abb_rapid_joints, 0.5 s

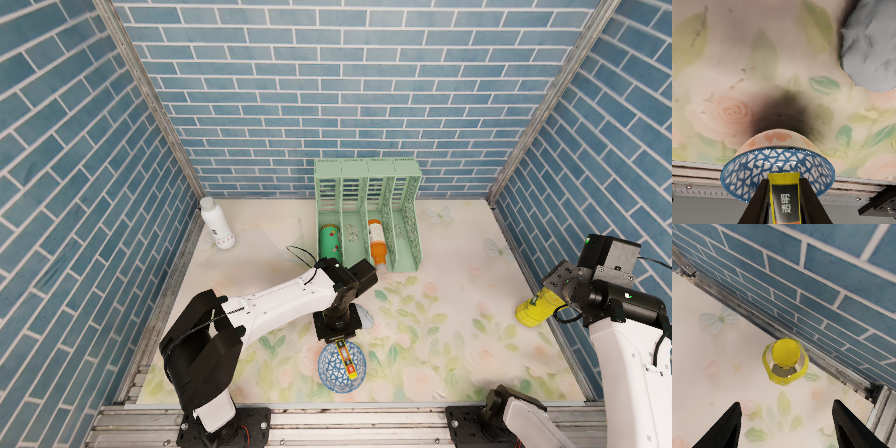R joints -24 56 61 -53 21 22, 221 -465 251, 42 -58 -70, -81 -59 0, 64. L joints -52 101 76 -67 10 -65, 168 45 94, -16 -7 -98, 24 -97 3, 22. Camera -53 61 800, 64 -1 -77, -1 -100 1
T_ROB_R: MoveAbsJ [-23.5,56.0,60.5,-52.9,21.1,22.4], vmax, fine, tool0;
T_ROB_R: g_MoveTo 64.4;
T_ROB_L: MoveAbsJ [-51.5,101.4,75.8,-67.1,10.0,-65.2], vmax, fine, tool0;
T_ROB_L: g_MoveTo 21.9;

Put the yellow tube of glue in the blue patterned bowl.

T_ROB_R: g_MoveTo 65.3;
T_ROB_L: MoveAbsJ [-54.4,106.0,65.3,-55.5,17.8,-68.3], vmax, fine, tool0;
T_ROB_L: g_MoveTo 0.9;
